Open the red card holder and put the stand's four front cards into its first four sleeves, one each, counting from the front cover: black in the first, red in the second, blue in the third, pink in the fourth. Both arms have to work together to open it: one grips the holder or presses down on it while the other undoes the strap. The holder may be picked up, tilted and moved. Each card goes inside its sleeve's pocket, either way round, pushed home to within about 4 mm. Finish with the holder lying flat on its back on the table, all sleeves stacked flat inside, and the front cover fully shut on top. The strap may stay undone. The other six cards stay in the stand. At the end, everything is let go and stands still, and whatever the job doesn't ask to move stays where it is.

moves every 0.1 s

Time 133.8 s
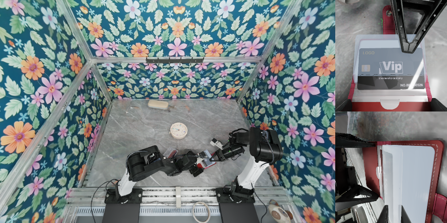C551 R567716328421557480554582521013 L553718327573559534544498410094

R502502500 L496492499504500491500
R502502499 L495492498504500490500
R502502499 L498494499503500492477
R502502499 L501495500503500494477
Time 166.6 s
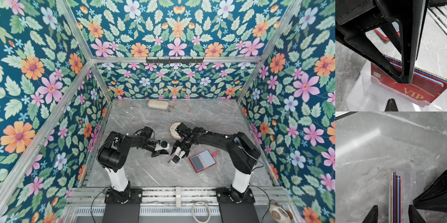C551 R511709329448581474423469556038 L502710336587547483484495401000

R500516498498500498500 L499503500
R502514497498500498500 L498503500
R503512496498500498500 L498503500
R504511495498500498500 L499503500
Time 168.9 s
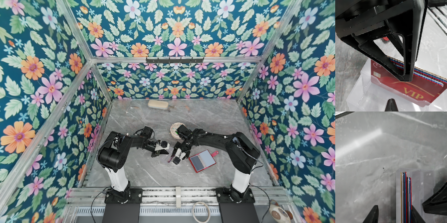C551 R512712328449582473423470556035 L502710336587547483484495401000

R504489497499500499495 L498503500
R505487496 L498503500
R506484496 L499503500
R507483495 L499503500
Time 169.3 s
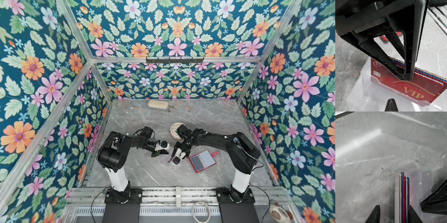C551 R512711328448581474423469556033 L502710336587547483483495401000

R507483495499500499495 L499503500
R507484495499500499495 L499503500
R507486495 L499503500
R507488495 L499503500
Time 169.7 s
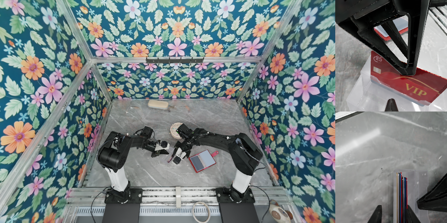C551 R512709327448581474423469556029 L502710336587547483483495401000

R506489495 L499503500
R506489495 L499503500
R506489495 L499503500
R506490495 L498503500
R506490495 L498503500
R506491495 L499503500
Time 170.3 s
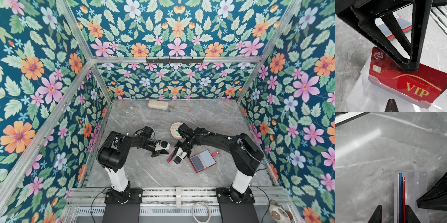C551 R513707326449582473423470556029 L502710336587547483483495401000

R504495497 L499503500
R500497501 L499503500
R498499502 L499503500
R497500503 L499503500
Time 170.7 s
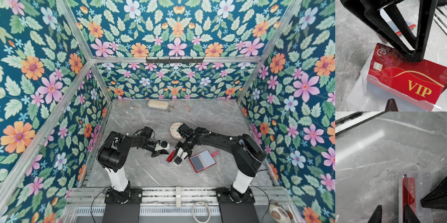C551 R514706325450582472423472557029 L502710336587547483483495401000

R497500503 L499503500
R497500503 L499503500
R497500503 L499503500
R498500502 L499503500
R498501502 L498503500
R498500502 L498503500
R498500502 L499503500
R497500502502500502490 L499503500
R496499503503500504490 L499503500
R496499503504500505485 L499503500
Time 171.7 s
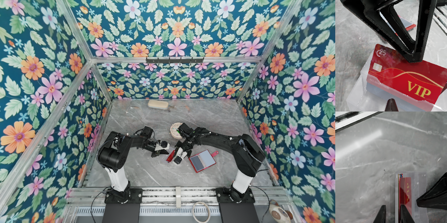C551 R513706326448581473423469556017 L502710336587547483483495401000

R497499502504500506490 L499503500
R497499501504500506486 L499503500
R498499500504500506491 L499503500
R499499498504500506500 L499503500
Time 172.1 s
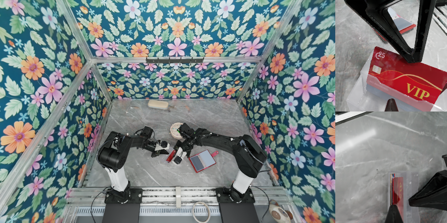C551 R511705328443579477425462555000 L502710336587547483483495401000

R499499499505500508500 L498503500
R498498500506500509500 L498503500
R497498501506500510500 L499503500
R497496501505500507500 L499503499
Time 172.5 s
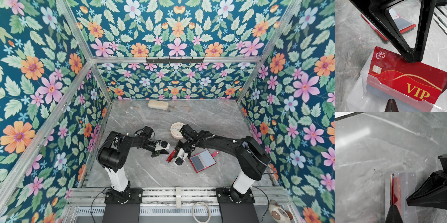C551 R511706327438576481428455553000 L502710336587547483483495401000

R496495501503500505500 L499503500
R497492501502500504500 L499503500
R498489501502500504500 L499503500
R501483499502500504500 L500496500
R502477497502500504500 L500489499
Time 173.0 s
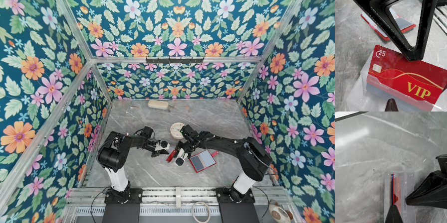C551 R512705327438576481428454553000 L501710336586548483484495401000

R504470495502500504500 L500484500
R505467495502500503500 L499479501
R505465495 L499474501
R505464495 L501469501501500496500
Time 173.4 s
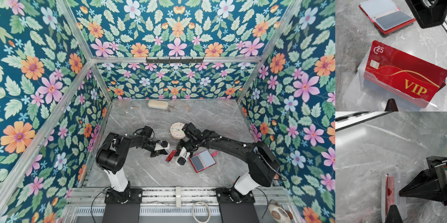C551 R513696326436575483429451551000 L500710335582554483486491401000

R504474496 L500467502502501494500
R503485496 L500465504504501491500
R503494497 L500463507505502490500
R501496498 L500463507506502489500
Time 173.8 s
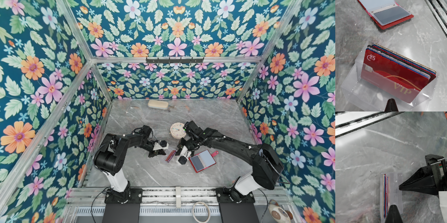C551 R514692325436575483429452552000 L497709335580557482487488402000

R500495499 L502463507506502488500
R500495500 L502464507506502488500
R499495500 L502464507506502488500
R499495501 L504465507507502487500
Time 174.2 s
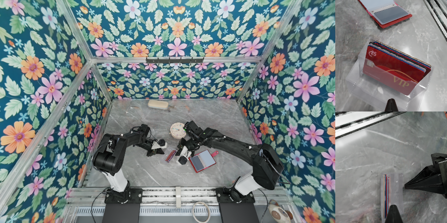C551 R514691325436575482429452552000 L495707335580558482486488402000

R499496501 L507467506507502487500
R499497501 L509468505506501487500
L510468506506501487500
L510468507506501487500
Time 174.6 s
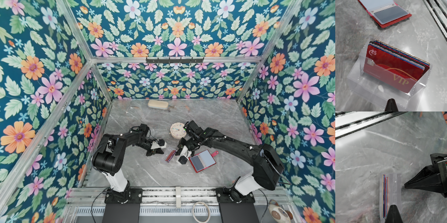C551 R514691325436574483430451551000 L494706335580558482486488402000

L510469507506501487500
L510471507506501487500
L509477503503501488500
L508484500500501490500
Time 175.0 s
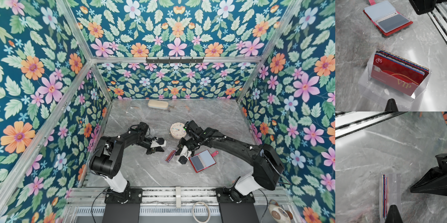C551 R514691325435574483430451551000 L495701337582554484485494401000

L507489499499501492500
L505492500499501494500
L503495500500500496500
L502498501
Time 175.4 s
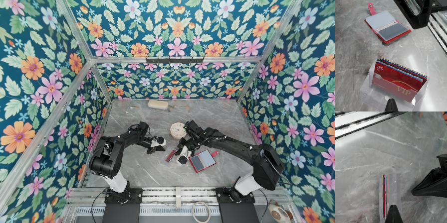C551 R514691325435574483430451551000 L496698337585549484484495401000

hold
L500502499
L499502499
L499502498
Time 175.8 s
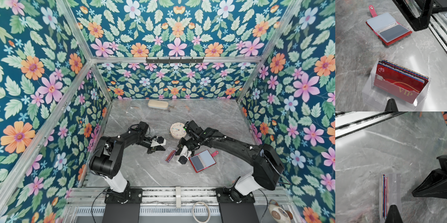C551 R514691325435574483430451551000 L496698337586549484484496401000

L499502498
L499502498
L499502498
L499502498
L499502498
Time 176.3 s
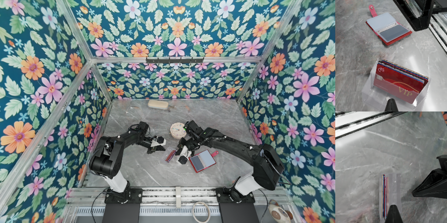C551 R514691325435574483430451551000 L496698337586549484484495401000

R499506501498500498514 L503508498
R497511502497500496510 L506514499
R496517503495500493517 L509518500
R497525503493500491508 L512521501
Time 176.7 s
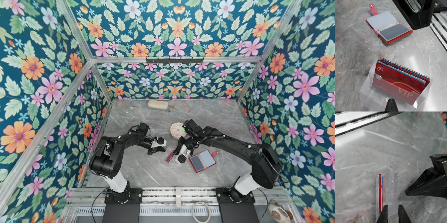C551 R512691327436575482429452552016 L497700337586548485485496401000

R499530502492500489515 L511520501
R500530501492501488510 L508519501
R500529501492501488516 L505517503
R501529501493501488511 L503517502
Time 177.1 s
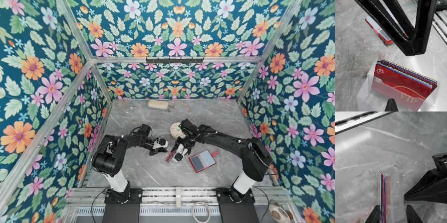C551 R510696329441577477427459554036 L499704337587548485485496401000

R503525499494501489506 L502516501
R504523497495501490500 L502517500
R505520496496500491500 L502518500
R504521497497500492500 L502518499
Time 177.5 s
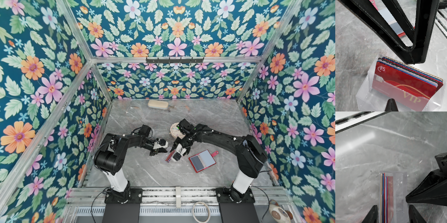C551 R510698329443578475425464556039 L499706337587548486486496401000

R504522497497501492500 L501517498499501503500
R504523497497501492500 L501516499
R504523497497501492500 L501516499
R504521498497501492500 L502515498
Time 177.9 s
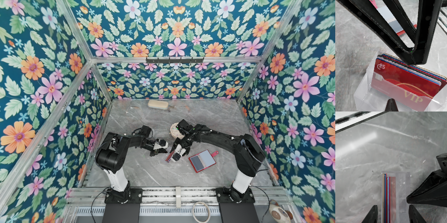C551 R510700329445579474425466556039 L499708337587548485486496401000

R504519498498500493500 L503513497
R504516498498500493500 L504511496
R504515498498500494500 L504511496
R505515497498500494500 L503511497
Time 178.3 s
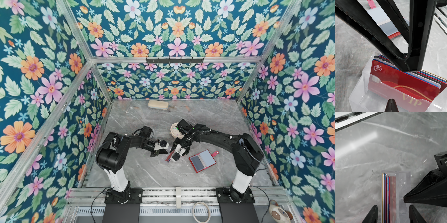C551 R510701329445579474424467556039 L500709336587547485485495401000

R505516497498500493500 L502510499
R505514496498500494500 L501509500
R504509497499500496500 L501509500
R503504499 L501509499
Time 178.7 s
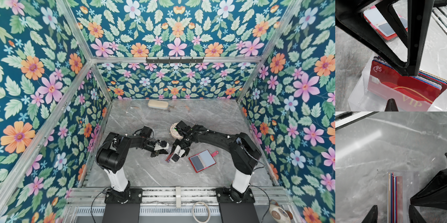C551 R510704328449582472423471556039 L501709336586548485485496401000

R502501499 L500509500
R502501499 L500507500
R501501499 L499505500
L499505500
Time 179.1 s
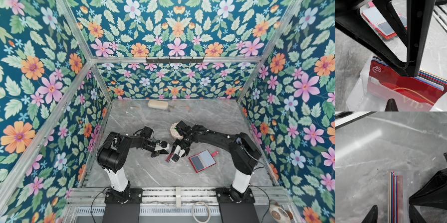C551 R511704328450582473423471556039 L501710336586548484485496401000

L499505500
L498505500
L498505500
L498505500
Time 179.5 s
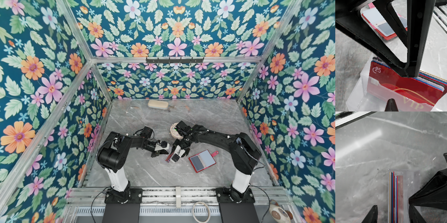C551 R511704328450582473423471556039 L501710336587548484484496401000

L498505500
L498505500
L498505500
L498505500
R499502501 L498505500
R499505501 L498505500
R498507501 L498505500
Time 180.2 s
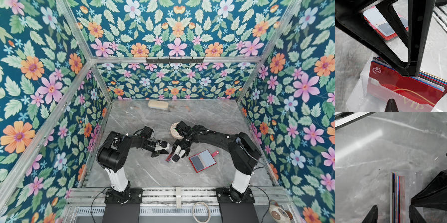C551 R511705328450582472423472557039 L501710336587547484484496401000

R497509502 L498505500
R496510503 L498505500
R496512503 L498505500
R496513503 L498505500
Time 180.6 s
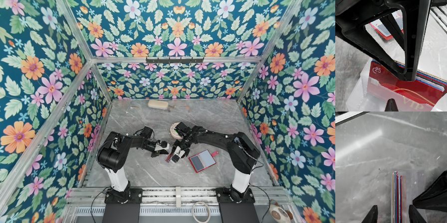C551 R511707328450582472423472557039 L501710336587547484484496401000

R496512503 L498505500
R496512503 L498505500
R496512503 L498505500
R496512502 L498505500
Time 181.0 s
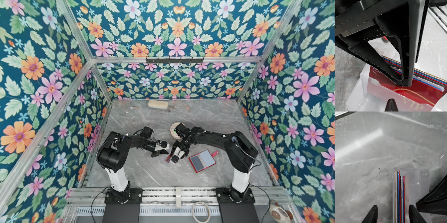C551 R510711329450582472423472557039 L501710336587547484484496401000

R496512502 L498505500
R496509502 L498505500
R497506502 L498505500
R497504501 L498505500
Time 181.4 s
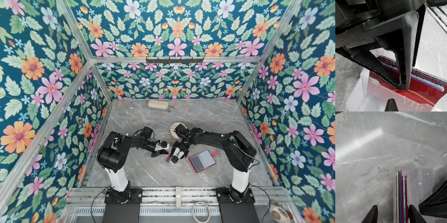C551 R510713329450582472423472557039 L501710336587547484484496401000

R499503500 L498505500
R500503500 L498505500
R500502499500500500495 L498505500
R501501499500500500495 L498505500
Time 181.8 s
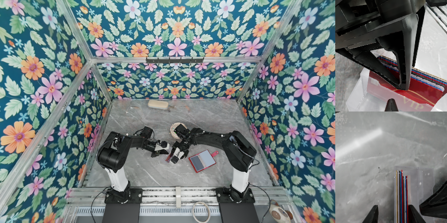C551 R510713329449582473423471557036 L501710336587547484484496401000

R502501498500500500494 L498505500
R503500497 L498505500
R504499496 L498505500
R505498495 L498505500
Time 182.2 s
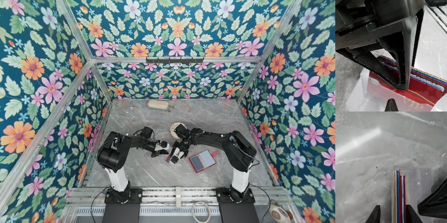C551 R510713329449582474423470556032 L501710336587547484484496401000

R506498495 L498505500
R506498495 L498504500
R505498496 L498505500
R505498496 L498505500
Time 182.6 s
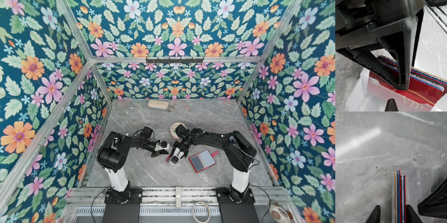C551 R510713329448582474423470556032 L501710336587547484484496401000

R505498496 L498505500
R504498496 L498505500
R503498497 L498504500
R502499498 L498505500
